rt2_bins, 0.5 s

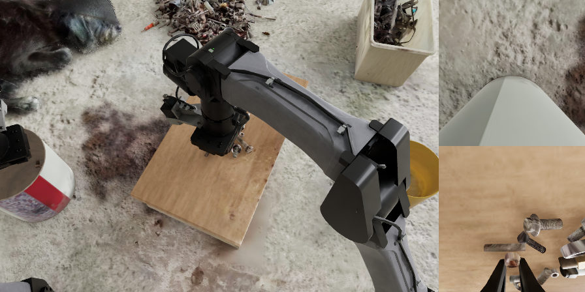R 305 1 133, 0 -1 -100, 90 -43 0, 16. L 305 425 93, 26 10 -96, 34 -94 0, 30. Camera 2 -3 723, 46 1 -89, 0 -100 -1

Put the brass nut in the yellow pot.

0 144 85 156 140 118 92 221 137 116 189 129 128 113 176
